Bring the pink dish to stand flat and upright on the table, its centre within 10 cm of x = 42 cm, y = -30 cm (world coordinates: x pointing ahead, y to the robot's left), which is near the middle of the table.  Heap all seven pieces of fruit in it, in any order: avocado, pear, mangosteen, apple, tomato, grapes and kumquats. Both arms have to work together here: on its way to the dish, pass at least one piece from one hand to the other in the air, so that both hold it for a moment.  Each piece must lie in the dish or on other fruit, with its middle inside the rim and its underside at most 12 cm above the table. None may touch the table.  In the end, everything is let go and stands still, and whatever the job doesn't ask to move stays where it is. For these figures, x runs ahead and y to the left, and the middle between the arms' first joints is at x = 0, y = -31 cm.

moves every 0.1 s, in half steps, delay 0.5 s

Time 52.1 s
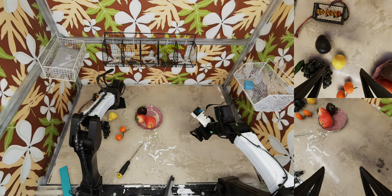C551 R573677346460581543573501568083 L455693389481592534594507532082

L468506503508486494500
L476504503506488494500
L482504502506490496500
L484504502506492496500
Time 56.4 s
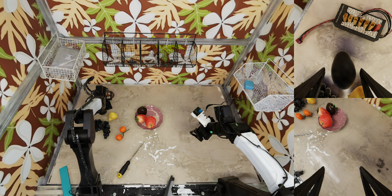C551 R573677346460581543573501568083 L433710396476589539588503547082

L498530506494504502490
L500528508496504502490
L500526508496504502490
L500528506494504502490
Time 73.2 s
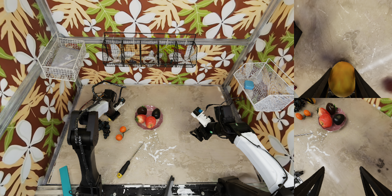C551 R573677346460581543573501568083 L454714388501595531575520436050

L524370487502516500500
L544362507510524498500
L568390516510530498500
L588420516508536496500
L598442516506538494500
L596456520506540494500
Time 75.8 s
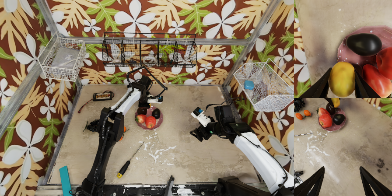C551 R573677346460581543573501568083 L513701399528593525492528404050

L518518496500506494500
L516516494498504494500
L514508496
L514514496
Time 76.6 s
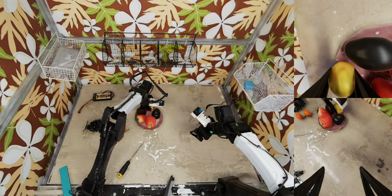C551 R573677346460581543573501568083 L516707401533591527485533407050

L504510498
L504510498498500500514
L504508498498500500513
L502510498498500500508
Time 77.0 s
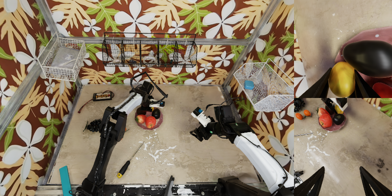C551 R573677346460581543573501568083 L518709400534590527484533407050

L500510496
L500508496
L500508496
L500506496
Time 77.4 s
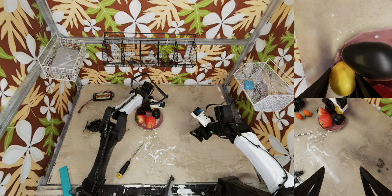C551 R573677346460581543573501568083 L518709400535590527485534407062

L500506496
L500506496
L500506496
L498504496
L498504498
L498504498
L498504498
L494482492
L492462484
L483426472498498500500
L477390463498496500500
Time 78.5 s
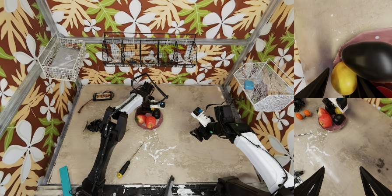C551 R573677346460581543573501568083 L518710400535590526484533407062

L467368459496486498500
L463350463500478494500
L451362461500468492500
L439386459496462492500
L433414458494458494500
L433432462494456494500
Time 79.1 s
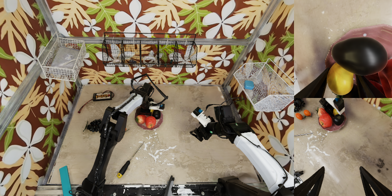C551 R573677346460581543573501568083 L514707392531593518485524404062

L433440462494454494500
L437438465496454494500
L437436469500452494500
L437438469500452496500
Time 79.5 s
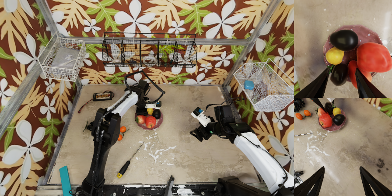C551 R573677346460581543573501568083 L506699385527595515499516401062

L437440467500452496500
L437444467500452498500
L435448466500452498500
L439450469502456500500
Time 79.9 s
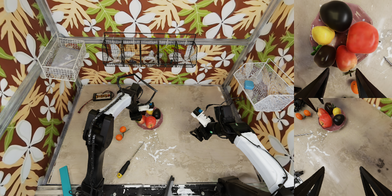C551 R573677346460581543573501568083 L494700376522597508521504402062

L458450483506468500500
L466450489510474500500
L470452491510478498500
L470454489510480498500
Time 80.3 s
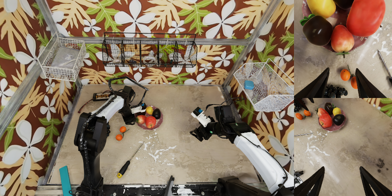C551 R573677346460581543573501568083 L483700368518598504543496410062

L472452497512482498500
L480452498514486498500
L484454500514488500500
L486454502514490500500
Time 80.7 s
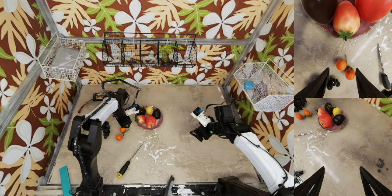C551 R573677346460581543573501568083 L476700363515599502556493417062

L486454504514490500500
L484456502514490498500
L484456500514492498500
L490454504516494498500
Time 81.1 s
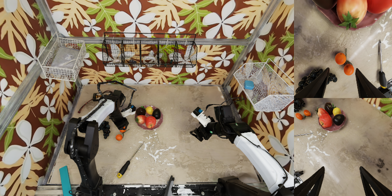C551 R573677346460581543573501568083 L472700360514599501562492422062

L496454510516496498500
L500454512516498498500
L500456514516498498500
L500456514516498498500
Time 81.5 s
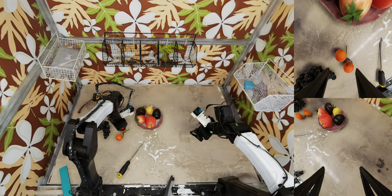C551 R573677346460581543573501568083 L470700358514599500565491424062

L500456514516498498500
L500458514516498498500
L500470512512498498500
L500484510506498500500
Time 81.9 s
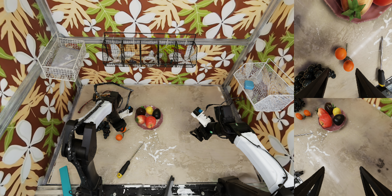C551 R573677346460581543573501568083 L469700358514599500565491425062

L500496508
L500498508
L500498506
L502500506
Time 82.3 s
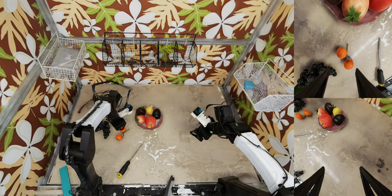C551 R573677346460581543573501568083 L469695359515599506565495425062

L500502502
hold
hold
hold
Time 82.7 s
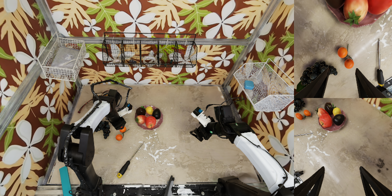C551 R573677346460581543573501568083 L469694359514599507566496425062

hold
hold
hold
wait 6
L500518502504500494500
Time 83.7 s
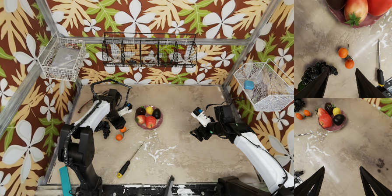C551 R573677346460581543573501568083 L469694360514599507566496425062

L502536502506500488500
L506562502510498480500
L514570502511500474500
L518550508513502476500
L524536517516504482500
L526530519514504486500
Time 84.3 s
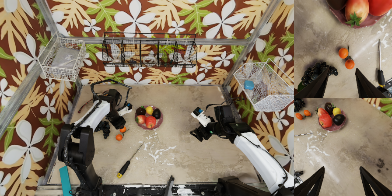C551 R573677346460581543573501568083 L468696360515598509567496426062

L526536511508506490500
L522538503504504492500
L520530500502504492500
L520524498502504494500
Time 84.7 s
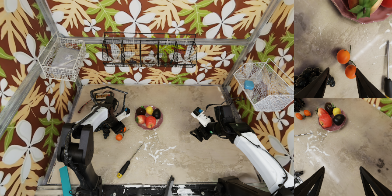C551 R573677346460581543573501568083 L468706360522597511568493427062

L520522498500504494500
L520526494500504494500
L522528489498504494500
L520524490498504494500
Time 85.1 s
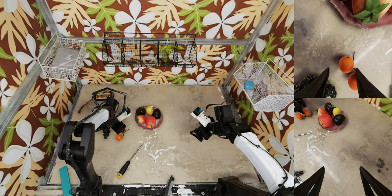C551 R573677346460581543573501568083 L469710362524596515568494427062

L518516490498502494500
L516512490
L518512488498502494495
L518514488498502494495
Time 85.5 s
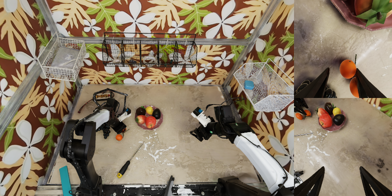C551 R573677346460581543573501568083 L470712363525596515568494427062

L518516486498502494490
L518514486498504496490
L516514486498504496490
L516512486498504496490
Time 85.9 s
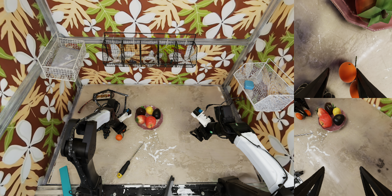C551 R573677346460581543573501568083 L470713364525596516568495427061

L514512486498502496490
L510510488498502496490
L508504494498502496490
L506502496498500496490
